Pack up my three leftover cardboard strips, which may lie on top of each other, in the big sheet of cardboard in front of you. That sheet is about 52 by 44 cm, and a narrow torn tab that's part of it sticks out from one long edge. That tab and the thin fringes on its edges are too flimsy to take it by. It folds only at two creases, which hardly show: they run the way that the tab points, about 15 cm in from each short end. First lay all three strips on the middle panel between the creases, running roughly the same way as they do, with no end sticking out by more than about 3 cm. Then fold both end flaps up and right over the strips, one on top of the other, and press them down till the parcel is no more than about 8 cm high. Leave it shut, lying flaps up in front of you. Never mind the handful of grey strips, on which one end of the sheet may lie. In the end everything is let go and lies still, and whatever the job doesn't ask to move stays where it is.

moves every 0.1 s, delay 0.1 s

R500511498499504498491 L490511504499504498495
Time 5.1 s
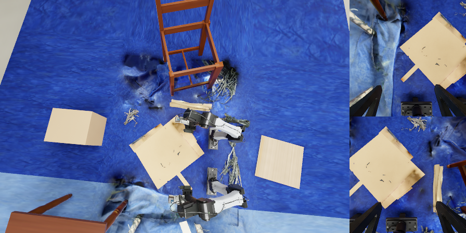C578 R516757294456590504509500600092 L505754181451587504509501600092

R499521495498508496491 L481522507498508495495
R499529493497511495500 L472531509497510493500
R499518496498509497500 L479524508497509495500
R500518497498511497491 L480523509496510496494
R499522497498511497491 L478523510496511497494
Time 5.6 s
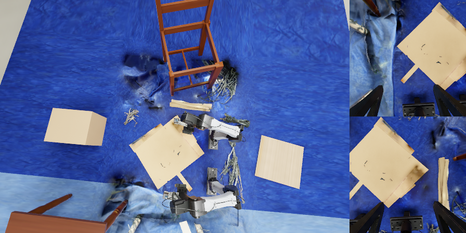C578 R516766291463593504517503599082 L499763183458590506515501599087

R500531495498513495500 L473531511495513495500
R500521497499510497500 L480526508496510495500
R500521497499511497491 L481526508496510495495
R498525497498512497491 L479526509496511497495
R499533495498513495500 L475533510495512495500
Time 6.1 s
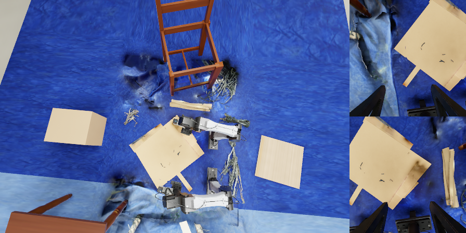C578 R516777289469595505529504596070 L491773186464593508527502596079

R499524497498510496500 L483527508496510495500
R499526497498511496491 L483527508496510496495
R498530497498512496491 L480528508496511497495
R499538495498513494500 L477536510496513495500
R499528497499510495500 L484529508497510495500
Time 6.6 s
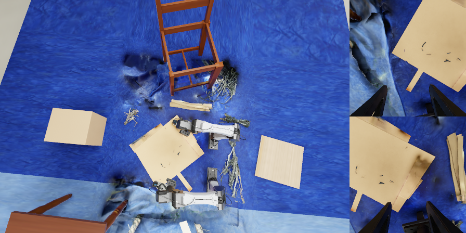C578 R516788287475597505541506591059 L483785188471595508538504592074

R500528498499510495491 L484528508496510496494
R498530498499510495491 L481528508496511497494
R499538496498512493500 L477536510496513495500
R500529497498509495500 L482527507497510497500
R501528497498510495492 L479522507497511499495
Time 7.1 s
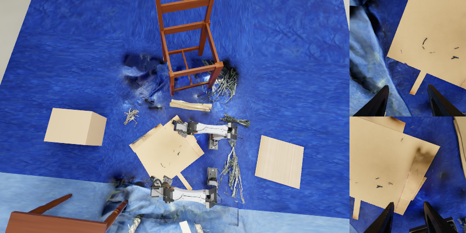C578 R515800286482598505551505586051 L479798190482598508548502588068

R499530497498510496492 L476520508496512500495
R499538496498511494500 L473530510496513498500
R502529496498508495500 L479523508497510499500
R501528496498509495500 L479522507497511500500
R499531496498510496500 L476522507497512501500
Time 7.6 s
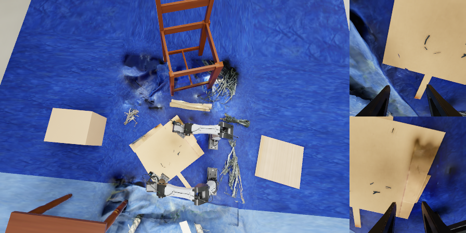C578 R516813285490599503562504579044 L474812192492600506558500581064

R500539495497511494500 L474531509496514499500
R503529495497508494500 L481525508497511499500
R502528495497509495500 L482525507497511499500
R499531495497509496500 L480526506497512500500
R502539495496511493500 L478534507496514498500
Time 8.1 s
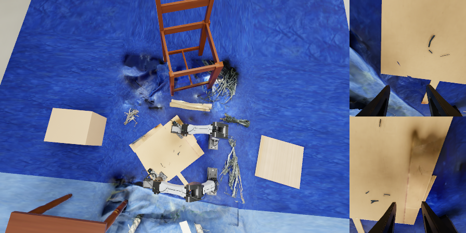C578 R515825284495600502571502570044 L470825193499600503568499573064

R504529495497508494500 L484527506497512498500
R503528496498506497500 L486528506498509500500
R500529497499503499500 L485525505499506503500
R503532497499502498500 L485528505499505503500
R506529496499501497500 L492529505499505500500
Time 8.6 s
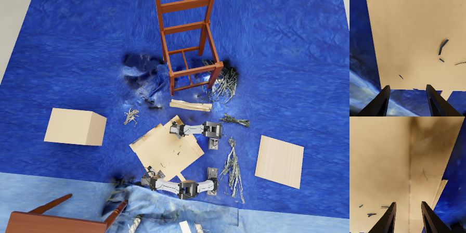C578 R515838284499600500577501564044 L466838194502600501575498567064

R504519497 L495521505499504500500
R502516497 L495518505499503501500
R501516497 L495516505500503501500
R503516497 L499519505
R504515497 L501520504499503498500
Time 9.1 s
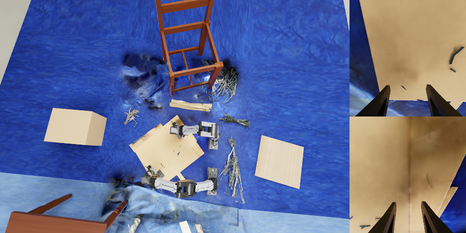C578 R515845284500600500578500563044 L464844194500600500576499565064

R503513497 L502518504
R502513497 L501517505
R502513497 L500517505
R503513497 L502518505
R503509497 L503516504
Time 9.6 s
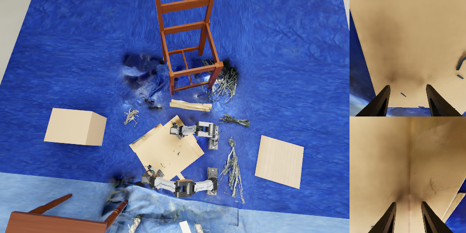C578 R515849284500600500578500563044 L464848194501600500576499565064

R503506497 L503512504
R502505497 L501509504
R502505497 L501508504
R502505497 L501509504
R502505497 L501509504
R502505497 L501507504
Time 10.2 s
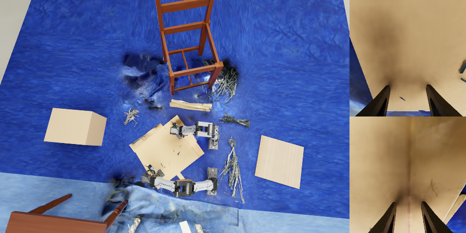C578 R515850284500600500578500563044 L464849194501600500576499565064

R503505497 L501507504
R503505497 L501507503
R503505497 L501506503
R503505497 L501506503
R503505497 L501506503
R502505497 L501506503
R503505497 L501506503
R502504497 L501506503
R503505497 L501506503
R502505497 L501506503
R496505502499496498500 L508506500502496499500
R489506506499491498500 L515506496502492500500
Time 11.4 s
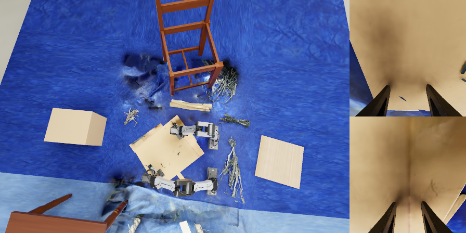C578 R515850284500600500578500563044 L464850194501600498577500564063

R477506512499485499500 L527506491502485499500
R467506517500480500500 L539507487502478497500
R457506519500476503500 L550508485502474494500
R447506522501475506500 L557508485502473492500
R437506523502475509500 L559508486501472491500
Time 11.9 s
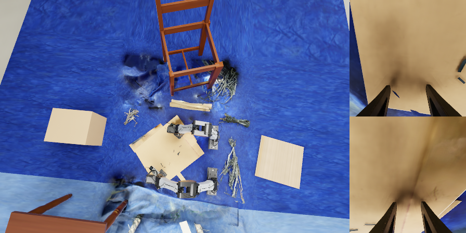C578 R514850285511599495564497577043 L469849194493600500566505575062

R429506524503476511500 L559508487501471491500
R427506523504476512500 L559507489500471491500
R500500500500500500500 L500500500500500500500
R500500500500500500500 L500500500500500500500
R516501499501506499500 L494500497
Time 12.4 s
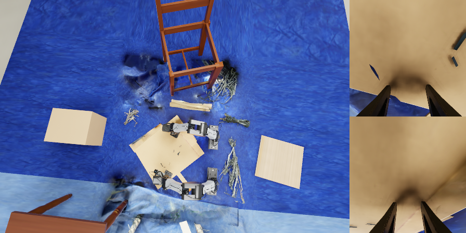C578 R506850286512599494549500587042 L481850192494600501549502587062

R515500500500503497500 L495500497
R515500500500502497500 L495500497
R514501500500501497500 L495500497
R512501500500501497500 L495500497
R512501500500501497500 L495500497
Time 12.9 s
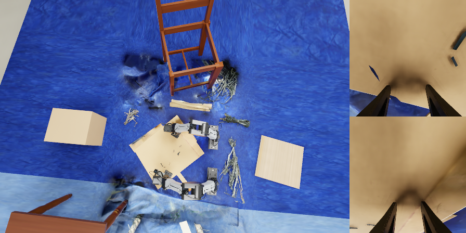C578 R507850286510599494552500585042 L481850192495600501550502587062

R511501500500501497500 L495500496
R512501500500501497500 L495500497
R510501500500501497500 L495500497
R508501501 L495500496
R506500501 L495500496
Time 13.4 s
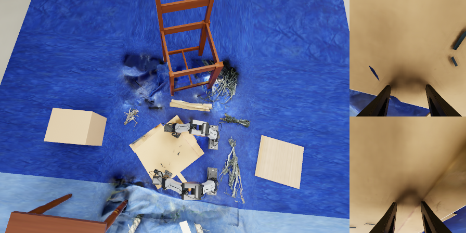C578 R508850286510599494552500585042 L481850192495600501550502586062

R506501501 L495500497
R509488505499503499500 L490487493501501499500
R511475509498505501500 L486474489502503497500
R508469517498509507500 L475467483504508497500
R492464526499512516500 L462462477506510499500
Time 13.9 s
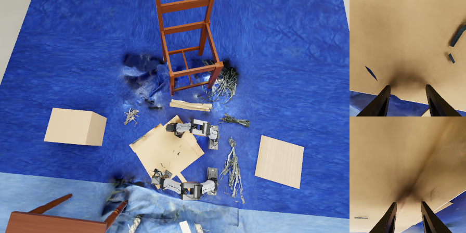C578 R517848286518598492555497583042 L481848192502600502554497584062

R493468530498514518509 L454467471506512500500
R497476532497513517509 L456473469507514499500
R498485531497513516510 L459482471507515498500
R496490529498511516506 L461487473507515499500
R490491520499506514500 L471489480505511502500
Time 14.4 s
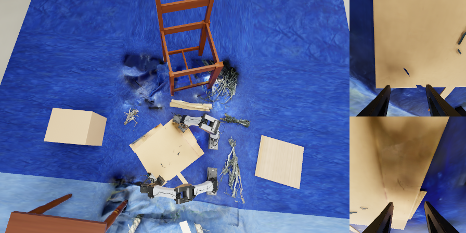C578 R523842297504599486573507568055 L468842183514599509566484574062

R488497516500504513500 L478495484505510502500
R485501515500504514500 L484496486504508501500
R487502514500504513500 L484499486504507501500
R486503511500502510500 L489499487503503502500
R484503508501499508500 L491497488502501503500
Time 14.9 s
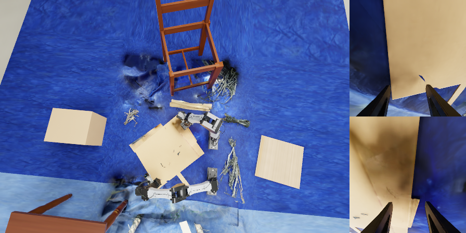C578 R525846301494598484579515560056 L462847180520597512574477563062

R484504508501498507500 L492493490501499504500
R486504507501498506500 L493496490500498504500
R486502508502498506500 L495497490500497503500
R486501508502498506500 L496500490500497502500
R486502509502498506500 L497503491501497501500
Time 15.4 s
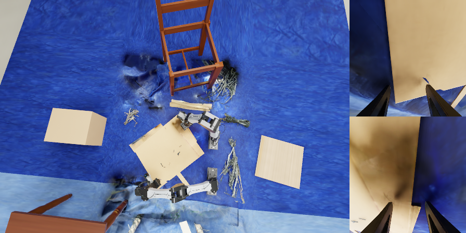C578 R525849301492598483579517559056 L461848180519597512576477561062

R486502509502499505500 L498505491501497501500
R486502509502498505500 L498504491501497501500
R486502508502498505500 L498504491501497501500
R486502508502498505500 L498504491500497501500
R486502508502498505500 L498504491500497501500
R486502508502498505500 L498504491500497501500
R486502508502498505500 L498504491500497501500
R486502509502498505500 L498504491500497501500
R486502508502498505500 L498504491500497501500
R486502508502498505500 L498504491500497501500
R486502508502498505500 L498504491500497501500
R486502508502499505500 L498504491500497501500
R486502509502499505500 L499504491500497501500
R486502509502498505500 L499504491501497501500
R486502508502498505500 L500504491
R486502508502498505500 L501504491
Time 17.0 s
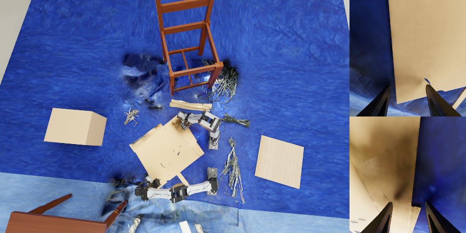C578 R525849301492598483579517559056 L460848180518598513576478561062

R486502508502498505500 L501504491
R486502509502498505500 L501504491
R486502509502498505500 L501504491
R486502509502498505500 L501504491
R476500511503497509500 L502503491
R468498513504496511500 L502502491
R463497514505496513500 L502501491
R463498509504496511500 L506501494
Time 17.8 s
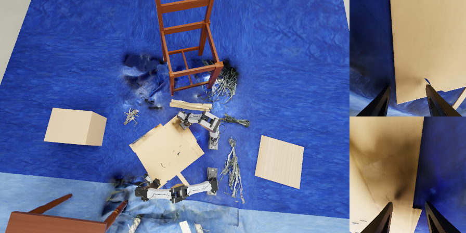C578 R523849302489598485578518560056 L460848180518597514576478561062

R467500503502496508500 L509501497
R471500501501497507500 L510501497
R473500500501497506500 L512500499499498498500
R474500498500497505500 L514500501499498497500
R473500496500497505500 L516500502499498496500
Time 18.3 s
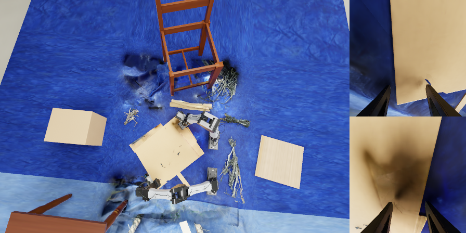C578 R519849303485598488577519561056 L460849180515598513577480561062

R473499495500498506500 L518499501499497495500
R473498495499498506500 L519498502500497495500
R475497495499498505500 L517498503500497495500
R475497496498497506500 L515498503499498495500
R476497496498497506500 L512498502499498496500
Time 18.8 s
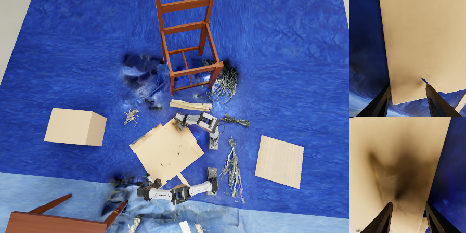C578 R516849302486599490577517561056 L462849180514598513577481561062

R476497496497497507500 L512498502500498496500
R476497496497497507500 L512498502500498496500
R476497496497497507500 L512498502500498495500
R476497496497497507500 L512498502500498495500
R476497496497497507500 L511498502500498495500
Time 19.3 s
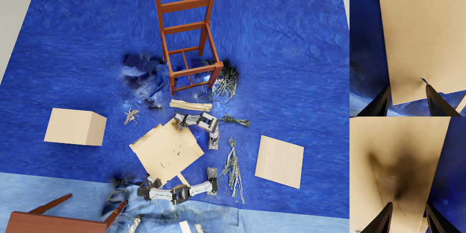C578 R516849302486599490577517561056 L462849180513598513577481561062

R476497496497497507500 L511498502500498495500
R476497496497497507500 L511498502500498495500
R477497496497497507500 L511498502500498495500
R476497496497497507500 L509498503500498496500
R476497496497496507500 L506498503
R477497496497496507500 L504498503
R477497496497496507500 L504498503
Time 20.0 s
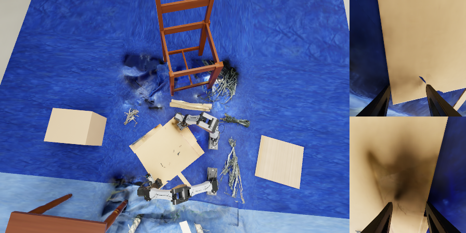C578 R516849302486599490578517561056 L464849180516598513576480562063

R477497496497496507500 L504498503
R476497496497496507500 L503498503
R477497496497496507500 L503499503
R476497496497497507500 L503499503
R476497496497496507500 L502498503
R477497496497496507500 L502498503
R477497496497496507500 L502499503
R477497496497496507500 L500499503
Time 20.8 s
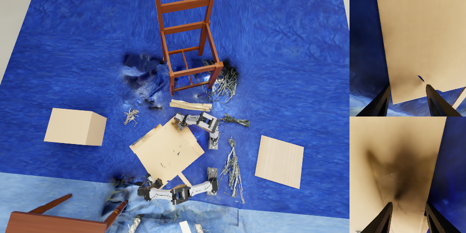C578 R516849302486599490578517561056 L465848180517598512575479563063

R477497496497496507500 L500499503
R477497496497496507500 L500499503
R477497496497496507500 L500499503
R477497496497496507500 L500499503
R477497496497496507500 L500499503
R477497496497496507500 L500499503
R477497496497496507500 L500499503
R477497496497496507500 L500499503
R477497496497496507500 L500499502
R500500500500500500500 L500500500500500500500
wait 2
R498500500
R495500497 L502500503
R493500495 L504500505
R492500492 L504500507
R490500490 L502500507
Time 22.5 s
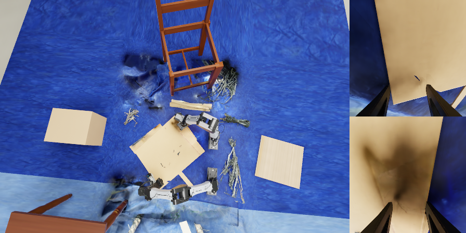C578 R517850302488599492578515560056 L467848180518598512574478563063

R490499490498499502500 L501500507
R490499490497499503500 L499500506
R489497490496498503500 L499498506
R489496489495498503500 L499497506
R487493490496498504500 L498495506
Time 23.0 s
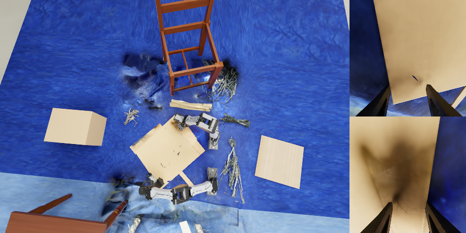C578 R517850302490599494579512560056 L468848181519598511574479564063

R485491491496498505500 L497493506
R484491493497498506500 L496493505
R482491494497498507500 L496493504
R481491494497498507500 L495494504
R481491494497498507500 L495494504
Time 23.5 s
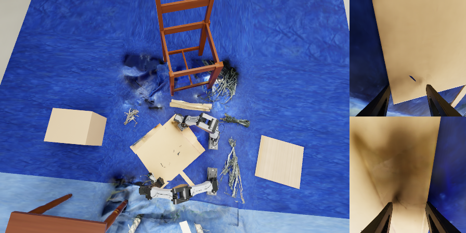C578 R519850301492599493579511560056 L468848181519597511574478564063

R481491494497498507500 L495494504
R481491494497498507500 L495493504
R482491494497498507500 L495494504
R482492495497498507500 L495494503
R483492495497498507500 L495494503
R483492495497498506500 L495494504
R485492496497499506500 L495494504
R486493496497499506500 L495494505
R488493495497499505500 L495494505
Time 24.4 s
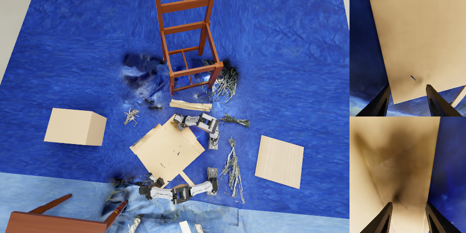C578 R518850301491599493579511560057 L468848181519598510574478564063

R488493495497499505500 L495494505
R488493495497499505500 L495494505
R488494496497499505500 L496495504
R489494496497499504500 L498496505
R491495496498499504500 L499496505
R491496496498499504500 L499496505
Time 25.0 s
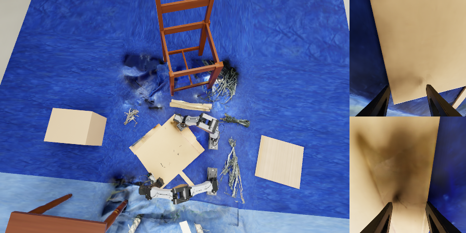C578 R517849301490599493579512560057 L467848181518598510574479564063

R492496496497499503500 L499497505
R493496495497499503500 L499497505
R493496495497499503500 L499498505
R493496495497499503500 L499498505
R493496495497499503500 L499498505
R493496495497499503500 L499498505
R493496495497499503500 L499498505
R493497495497499503500 L499498505
R493496495497499503500 L499498505
R493496495497499503500 L499498505
R490496494497498503500 L503498506502499501500
R486496493497497503500 L506498507502498500500
R478496497497492503500 L516498504502493500500
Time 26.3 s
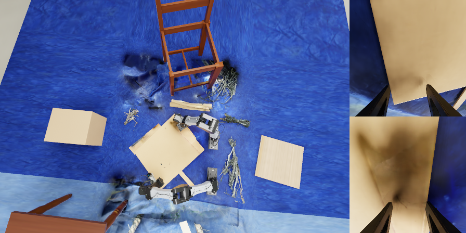C578 R516849301489599493578513561057 L467847181517598510574480564063

R472497499497488502500 L526500502502490499500
R465500500496483501500 L539502500503485497500
R463504498495479500500 L545503498504481497500
R459506495494475500500 L548503500505478497500
R458507492494474499500 L547503502505477498500
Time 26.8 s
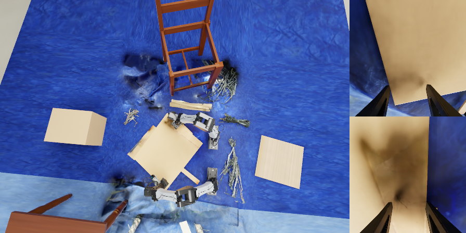C578 R504846306488599494571513569057 L476846179514599510566483573064

R474508488494479499500 L532502504505483498500
R476510485494479498500 L530502506505483499500
R475511483494478496500 L532503507505481501500
R479513483494482497500 L528502506505484500500
R479514480494481497500 L527500507505483500500
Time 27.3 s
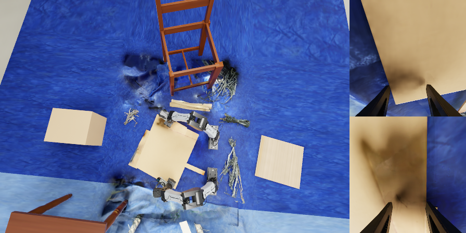C578 R485844309487599492551514585057 L493846180513598513545482587064

R482515479494480495500 L525501508505483502500
R485516480494482495500 L522501508505484502500
R489517479495483494500 L517501508505485502500
R493518479495485494500 L513501507504486503500
R493519479495486494500 L512501507504487503500
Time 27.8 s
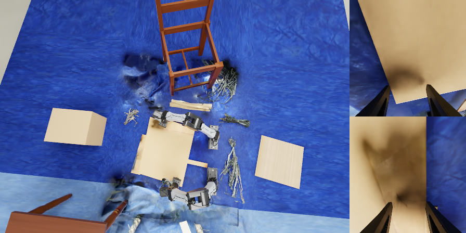C578 R474843308488599489534514593057 L504846182512598516529482594064

R498520480495488493500 L508500505504489503500
R502521482495490493500 L504501505504491504500
R505521483496491493500 L501502505503493504500
R506522483496491492500 L501502504503493504500
R506522484496491492500 L500502504503494504500
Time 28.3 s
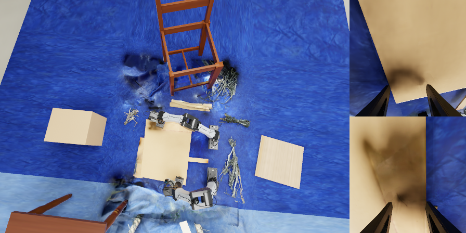C578 R468843306488598487525515596057 L510847184511598517519481596064

R508522485496493492500 L498501504503495504500
R511524487497494492500 L495502501502497505500
R514525489497496492500 L493504500502498505500
R515524489497496492500 L493503499502499505500
R515523489497496492500 L493502499502499504500
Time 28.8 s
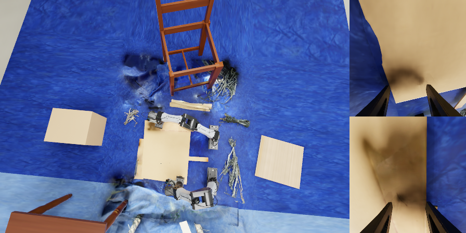C578 R465844305489598486521516596057 L512848185510598518515480597064

R515523489497496492500 L493502499502499504500
R515523489497497492500 L493502499502499504500
R515523489497497492500 L493502499502499504500
R515522489497497492500 L493502499502499504500
R515523489497497492500 L493502499502499504500
R515522489497497492500 L493502499502499504500
R515522489497497492500 L493502499502499504500
R515522489497497492500 L493502499502499504500
R515522489497497492500 L493502499502499504500
R515523489497497492500 L493502499502499504500
R515522489497497492500 L493502499502499504500
R500500500500500500500 L500500500500500500500
hold
R502501499 L498500499
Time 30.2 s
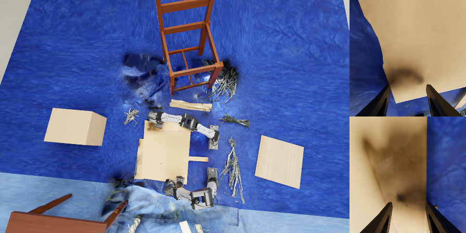C578 R465844305488598486521516597057 L512848185510598518515480597064

R505502499 L494501497
R506502499 L494501496500499503500
R505502499 L494501496500499503500
R506509499 L494501496500499503500
R505515500 L495501497
R506519501 L496502495
R508522502500500496500 L496503494
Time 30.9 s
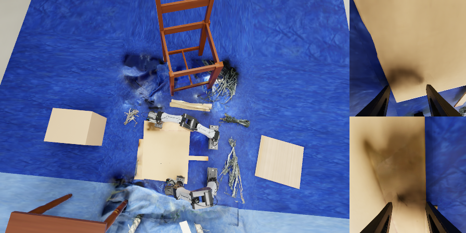C578 R464844305486598486520517597057 L513847186511598519515479597064

R511522510500500495500 L498501486
R513522518500500494500 L499500478
R522511524501500494500 L498498479498497502500
R530498532503500494500 L498495481497495503500
R534489535506500494500 L499494482495493503500
